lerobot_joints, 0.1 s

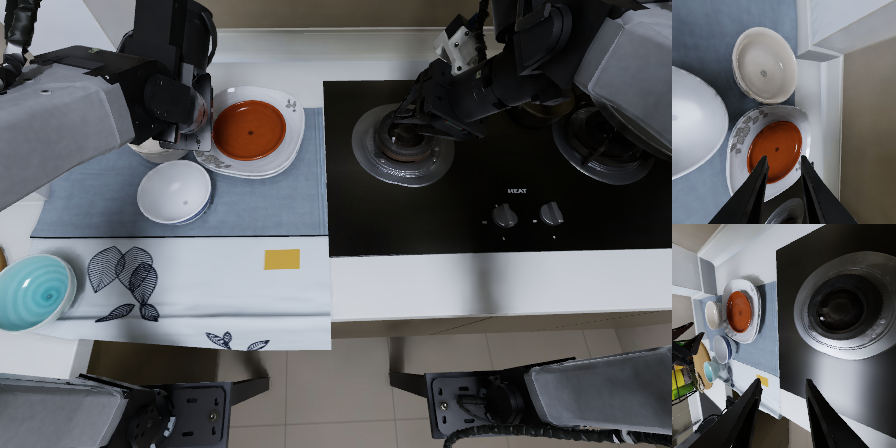R joints 7 95 79 -49 -27 19, 379 -130 167, 32 49 -81, -2 -85 -52, 46. L joints -16 96 69 -30 -23 -97, 423 199 137, 60 24 -76, 80 -10 59, 35. Camera 61 -1 543, 39 -3 -92, -4 -100 2
{"right_j1.pos": 6.7, "right_j2.pos": 95.0, "right_j3.pos": 78.7, "right_j4.pos": -48.8, "right_j5.pos": -26.6, "right_j6.pos": 18.9, "right_grip.pos": 49, "left_j1.pos": -15.5, "left_j2.pos": 96.0, "left_j3.pos": 69.4, "left_j4.pos": -29.5, "left_j5.pos": -22.8, "left_j6.pos": -97.4, "left_grip.pos": 38}

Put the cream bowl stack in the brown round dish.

{"right_j1.pos": 6.7, "right_j2.pos": 95.0, "right_j3.pos": 78.7, "right_j4.pos": -48.8, "right_j5.pos": -26.6, "right_j6.pos": 18.9, "right_grip.pos": 50, "left_j1.pos": -2.3, "left_j2.pos": 103.2, "left_j3.pos": 80.2, "left_j4.pos": -45.7, "left_j5.pos": -11.7, "left_j6.pos": -76.5, "left_grip.pos": 33}
